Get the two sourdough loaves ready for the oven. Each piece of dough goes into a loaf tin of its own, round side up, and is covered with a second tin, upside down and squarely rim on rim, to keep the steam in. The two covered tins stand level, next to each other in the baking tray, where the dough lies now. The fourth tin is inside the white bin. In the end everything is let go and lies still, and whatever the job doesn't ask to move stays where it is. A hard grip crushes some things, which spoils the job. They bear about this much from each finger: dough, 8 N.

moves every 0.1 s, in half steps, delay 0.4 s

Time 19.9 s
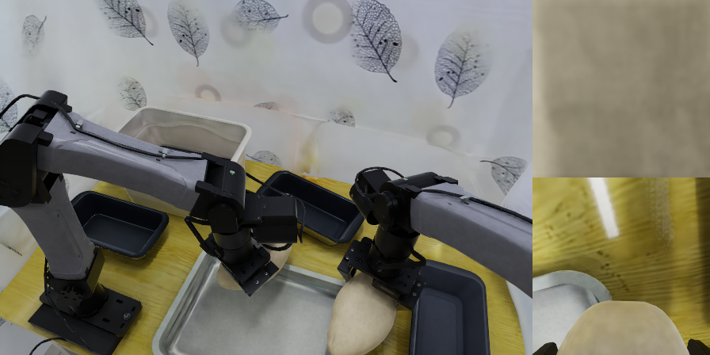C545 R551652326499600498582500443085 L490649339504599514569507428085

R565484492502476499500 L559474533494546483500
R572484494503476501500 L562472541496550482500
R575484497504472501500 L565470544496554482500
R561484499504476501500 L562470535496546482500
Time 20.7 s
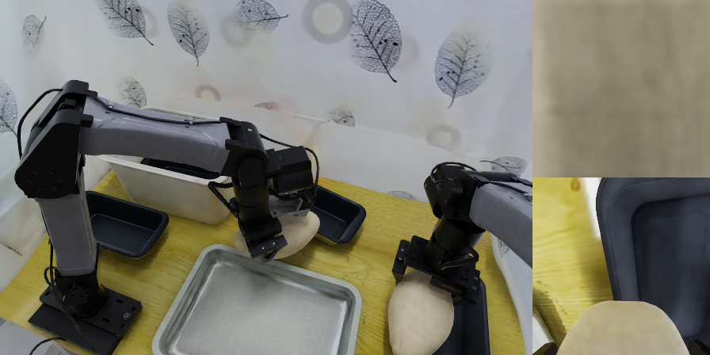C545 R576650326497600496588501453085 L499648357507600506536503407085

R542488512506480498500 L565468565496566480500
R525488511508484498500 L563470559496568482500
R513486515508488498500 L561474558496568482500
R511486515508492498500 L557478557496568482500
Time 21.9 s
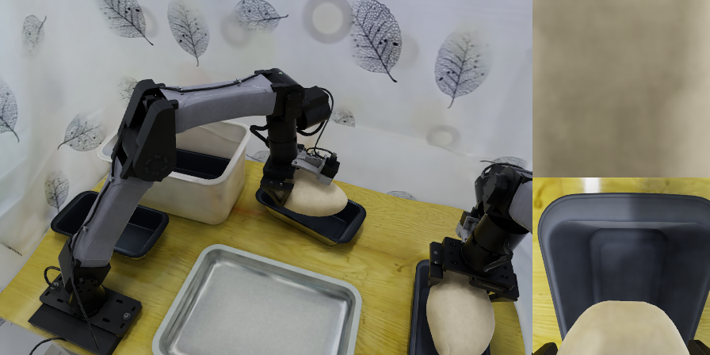C545 R587649326497600497594502467085 L513647388509599493465497406085

R501496504 L532484507496522482500
R501496504 L533484506496522482500
R501496504 L534484508496520482500
L534484508497520484500
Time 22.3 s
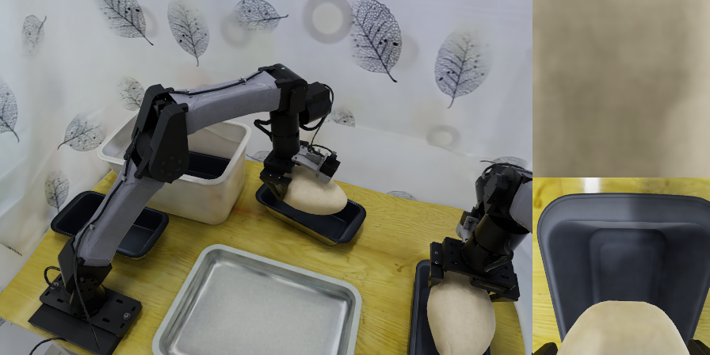C545 R587649326497600498594502467085 L514647392509599491453496412085

L530484501497516484500
L525484494495512485500
L523484488495508485500
L526482489495506485500
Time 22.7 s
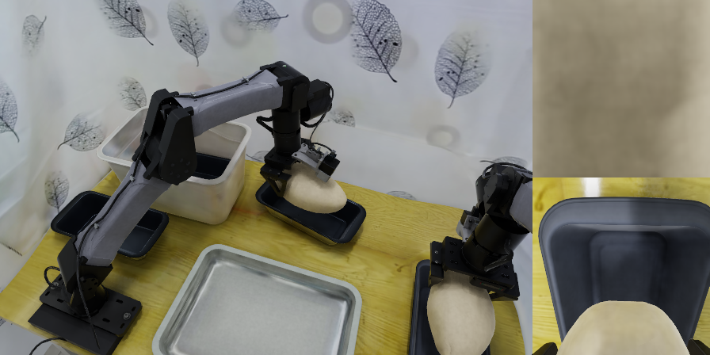C545 R587649327497600499594502467085 L516647395509599490447497415086

L527482491497506484500
L527482491497506484500
L525484494498504486500
L524484496500502487500
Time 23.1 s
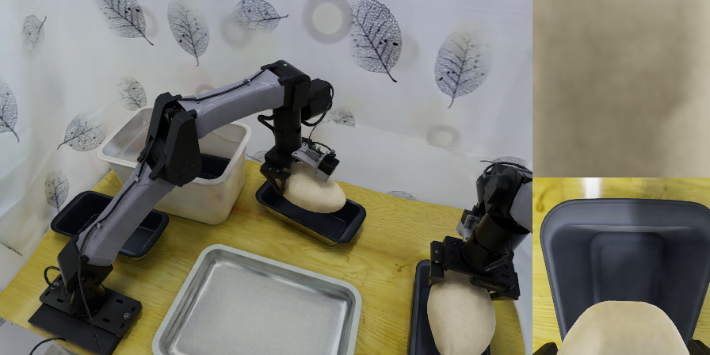C545 R587649327498600499594502467085 L515648395509599489444496417085

L519486500503502489500
L513494502502502493500
L511496503503500495500
L507496502
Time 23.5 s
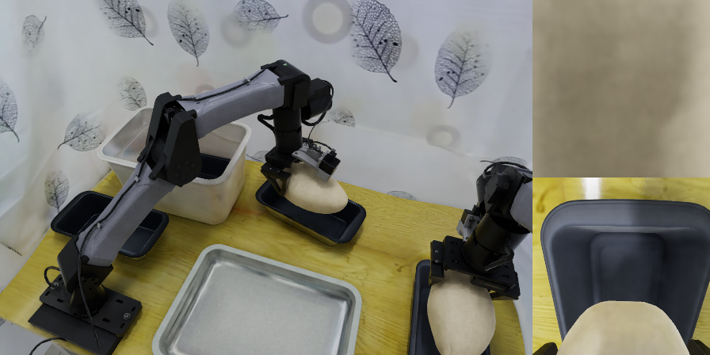C545 R587649327498600499594502467085 L517646394512598487443496418085

L505496503
L503496503
L501496502
hold
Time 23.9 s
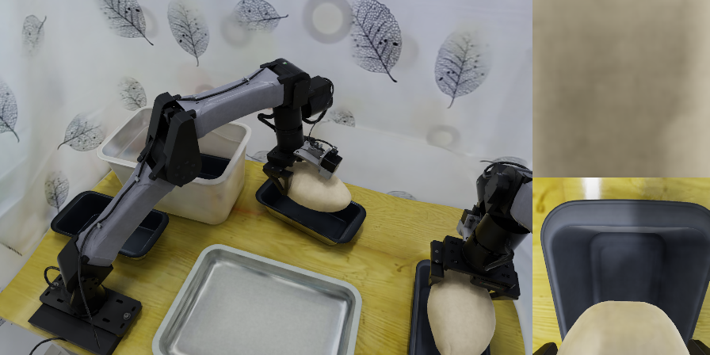C545 R587649327498600499594502467085 L518646394514598486443497418085

hold
hold
hold
hold
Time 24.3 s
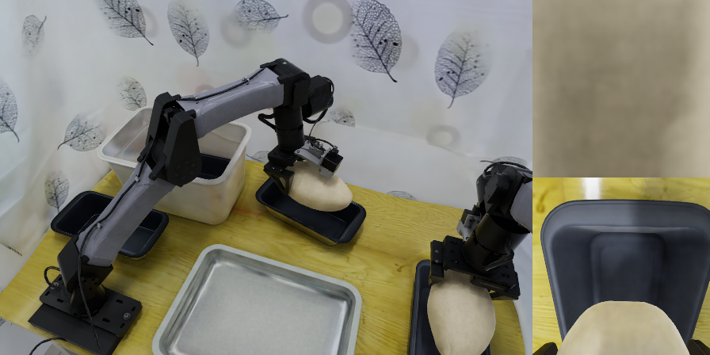C545 R587649327498600499594502467085 L519646394515598487443498418086

hold
R503520497500502500500 L500520500
R509540495500506500500 L501544502
R506558494 L501562502
R500574487494504502500 L506558504
R496574489494502502500 L511542509508498491500
R497572490494500502500 L514530510510498491500
R495564491492500502500 L512518511508498491500
R496558489492500502500 L509512510506498494500
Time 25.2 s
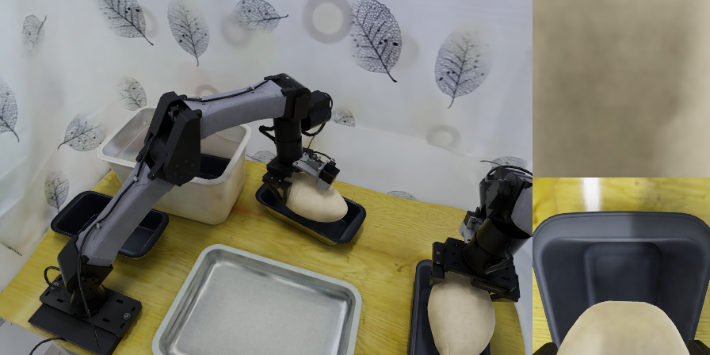C545 R589653327499600502594502465085 L517658393511598484443493418085

R496546487492500502500 L506502506506498494500
R493538484492500502500 L501498504
R492532482490500503514 L501492504503498497514
R493530479489500504507 L501492504504498499507
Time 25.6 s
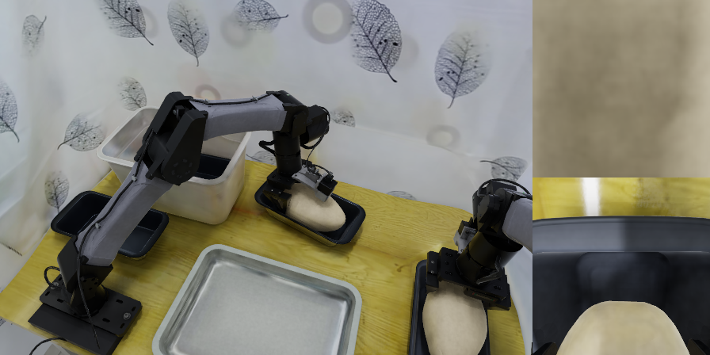C545 R589659328499600503594502465085 L518664394513598486443496418086

R491530478489500504505 L501492502502498499505
R491530478489500504500 L499492503
R493526479489500504500 L499492503
R496516487492500502500 L499492503
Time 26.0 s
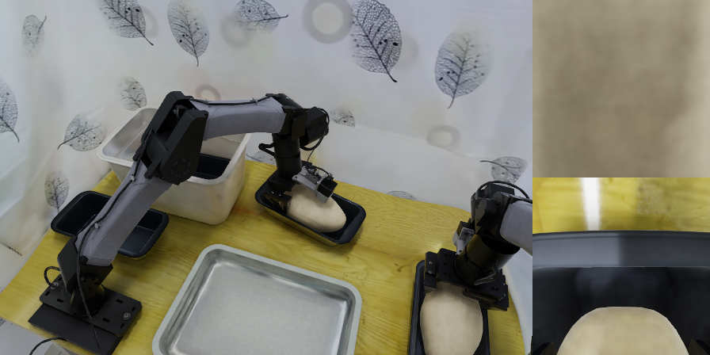C545 R589660329499600504594502465091 L518665394514598486443497418090

R496510487494500502500 L498496501
R496506487
R496504489
R498502492
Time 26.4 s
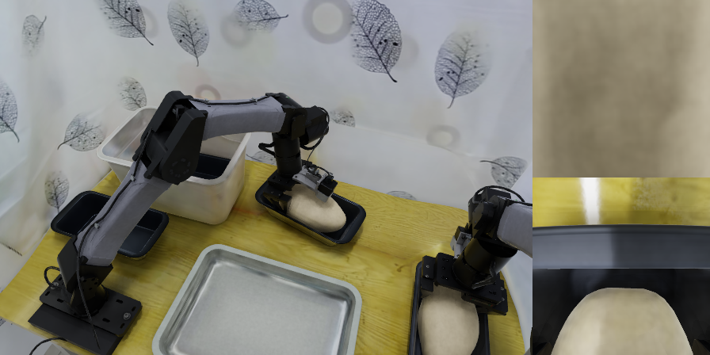C545 R589663328498600501594502465091 L519664395515598487443498418091

R499490498 L492492502
R501480504 L487482506
R502456508 L485458507
R504434513 L485434505
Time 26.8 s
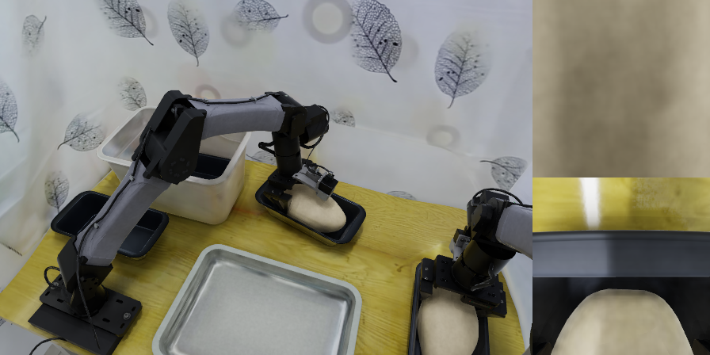C545 R588664327498600501594502465091 L519664395515598487444498418091

R504412520501500497500 L483406506
R500402521500500494500 L478390505
R486412521498502486495 L459416490512500505495
R474422523495500478495 L437458468522498510495
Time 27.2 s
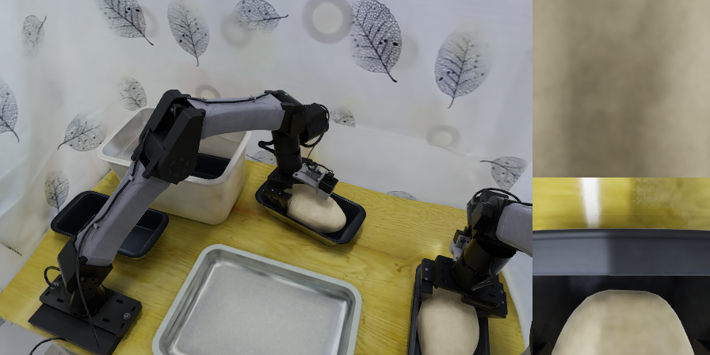C545 R588661326497600498594502465091 L519661395516598488444499417091

R459448528490502470495 L421502452532498513495
R459466530488504464495 L453504467544498500495
R473480526491508467495 L489504487542498493495
R484482522494510468495 L503506501539496490495
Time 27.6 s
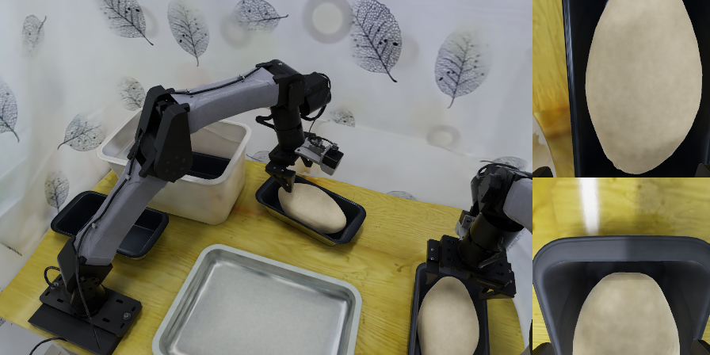C545 R586651331501600497594498466087 L514645394517598493444503417087

R491478524499510471495 L503510510533494491495
R490476528501508472495 L492514502530496495495
R487478525501504477495 L496506501526496496495
R494478519502504480495 L501500504522498495495
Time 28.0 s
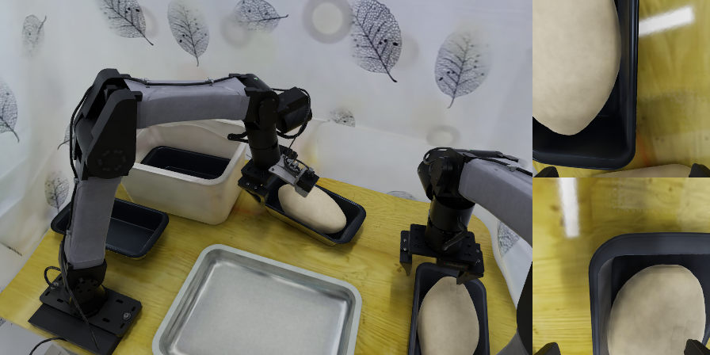C545 R579650333514598489593483469081 L506645386516598509444516419081

R497478518503504482495 L504500505520498496495
R495478518503504482495 L499504504518498496495
R492478521503502482495 L497508499516498499495
R490478522501500483495 L497506497516498497495
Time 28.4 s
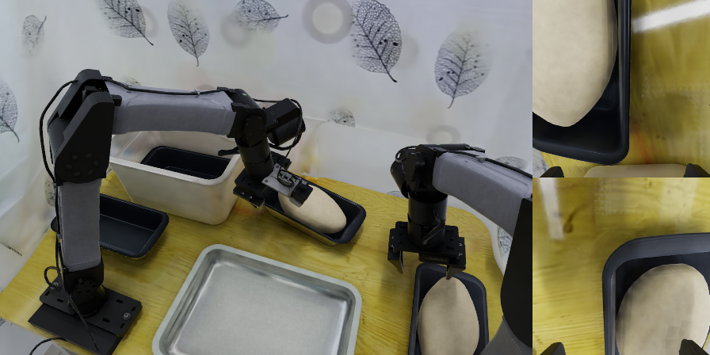C545 R576650336523596486591473468074 L502646384517597519445526420075

R495478518501500485495 L501504502514498498495
R501478515503502489495 L504502505512498498495
R504476511505502490495 L509502508508498499495
R504476511506500492495 L508504506506498500495
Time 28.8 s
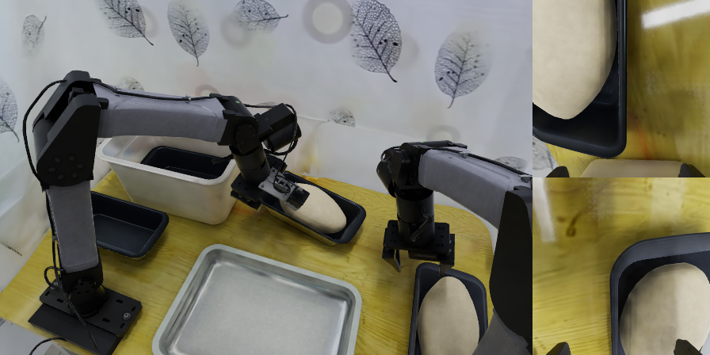C545 R574650337529595484589468468068 L501646383518595525446531422068

R504476511504498492495 L506506504504500501495
R504478511504498494495 L506506504504500501495
R503482510504498494495 L505506503504500501495
R503490503503500495495 L503506503503500501495
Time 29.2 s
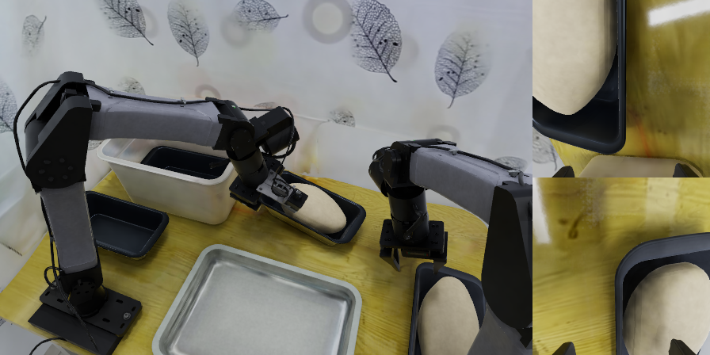C545 R573650338531594484588466467061 L500646383519594528447534422061

R500494500501500497495 L503506501501500502495
R501494502500500500495 L501506502499500503495
R501496502501500502495 L500506500498500501495
R501498502501500502495 L500506500498500501495
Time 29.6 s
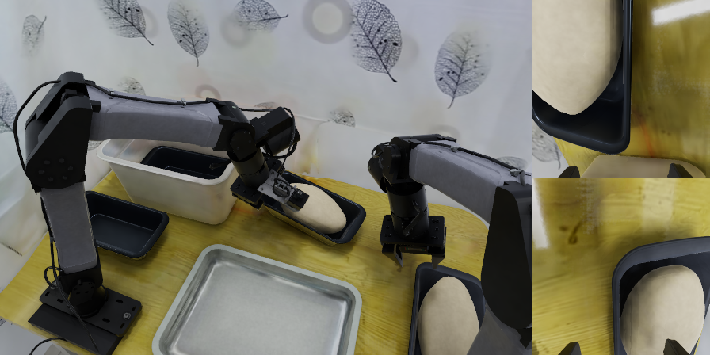C545 R574648339533593485587464467054 L501646383519593530447536423055

R500502500500500500495 L500506500498500501495
R500502500500500500495 L500506500498500501495
R500502500500500500495 L500506500498500501495
R500502500500500500495 L500506500498500501495
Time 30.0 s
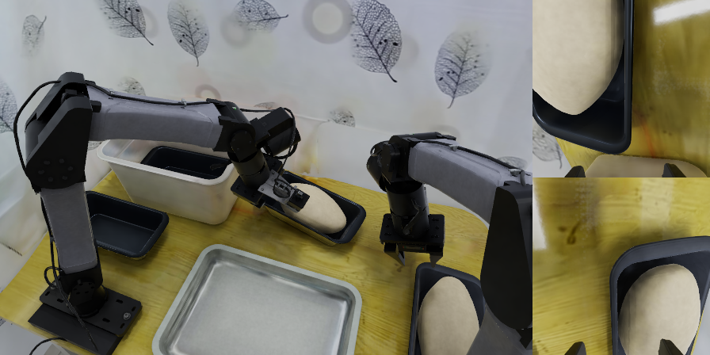C545 R574647339534593486587463467048 L501646383519593531447536423048

R500502500500500500495 L500506500498500501495
R500502500500500500495 L500506500498500501495
R500502500500500500495 L500506500499500503495
R500502500500500500495 L500506500499500503495
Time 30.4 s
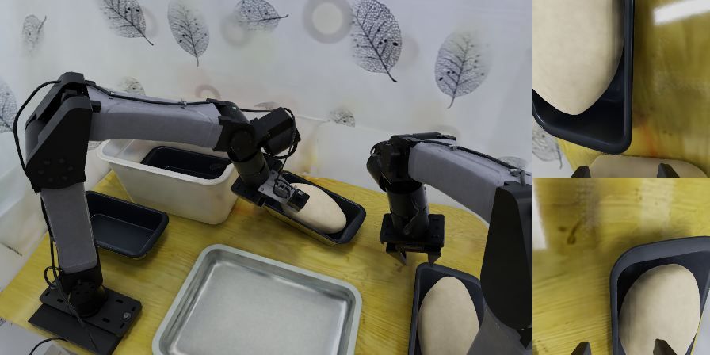C545 R574647339534593486587463467041 L501646383519593531447536423042

L500504500501500502495
hold
hold
hold
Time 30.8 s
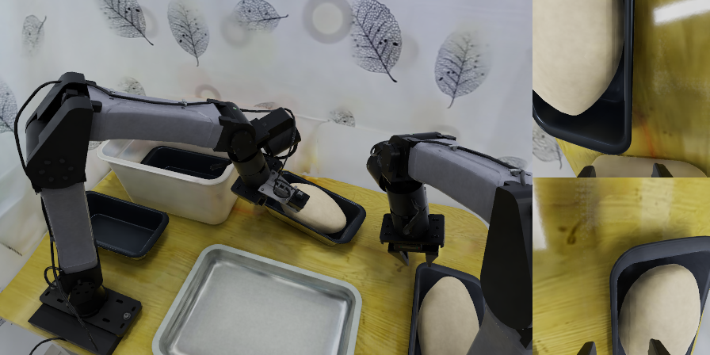C545 R574647339534593486587463467034 L501646383519593530447535423035

hold
L509520501
L516542503
L519558506
L517566507
L516556510
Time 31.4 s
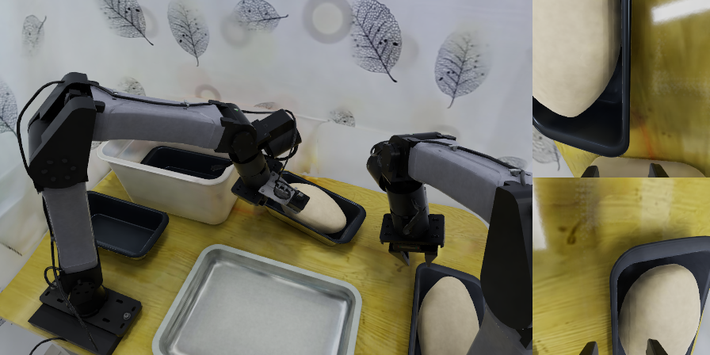C545 R574647339534593486587463467033 L501647383519593530447535423033

L517546513
L516540518501500497491
L513540521501500497491
L509528514501502497493
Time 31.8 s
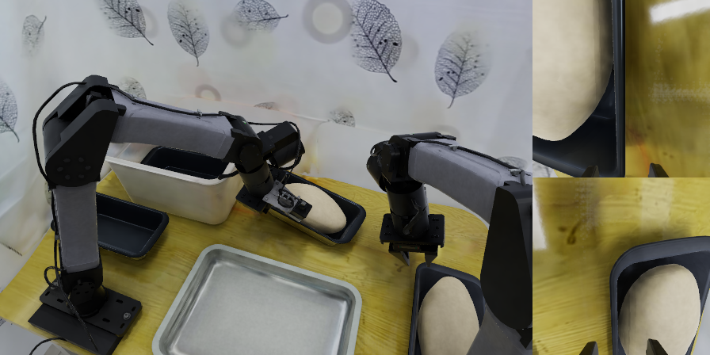C545 R574647339534593486587463467033 L503656384517594529446534423033

L504516511
L499506509
L496506508
L494506506
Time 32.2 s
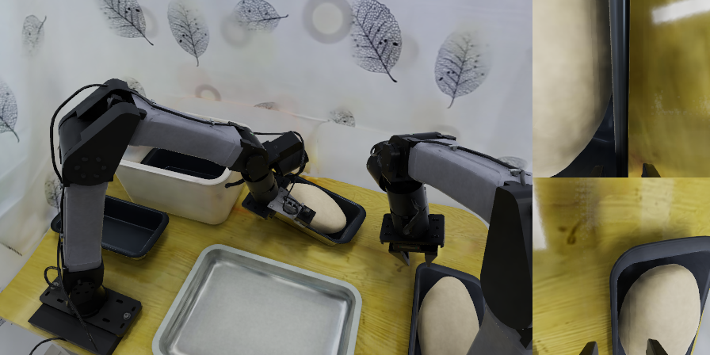C545 R574647339534593486587463467033 L506662386518594530447535423023

L493508504
L493506504499502503491
L496504501499502503491
L498504501499502503487
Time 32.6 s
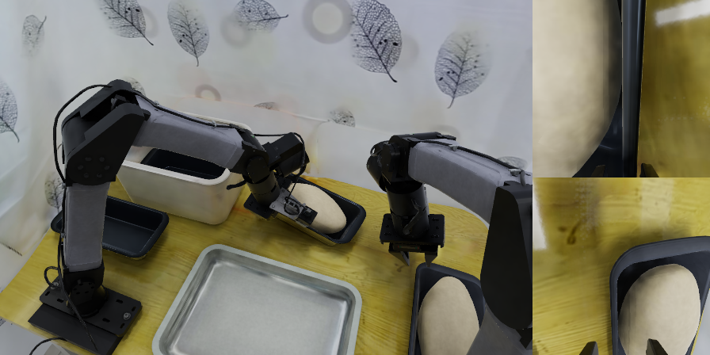C545 R574647339534593486587463467033 L507662387520593531447536423022

L499502498498502501489
L499502498498500501492
L499502498498500501493
L499502498498500501495
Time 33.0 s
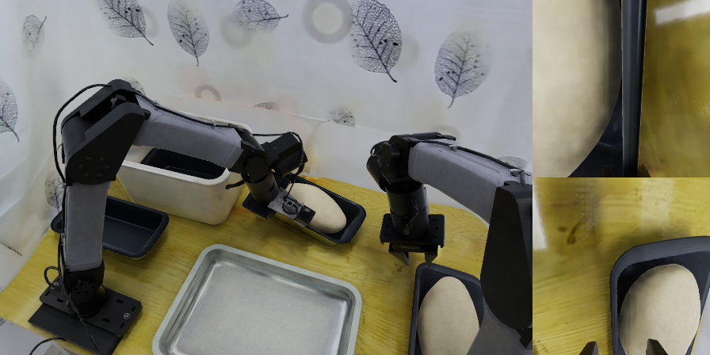C545 R574647339534593485587463467033 L506662387519593531447536423008

L499502498498500501495
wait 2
L501474497
L499446498
L502424499
L504408501
L510416505504500494493
L513428508507498489493
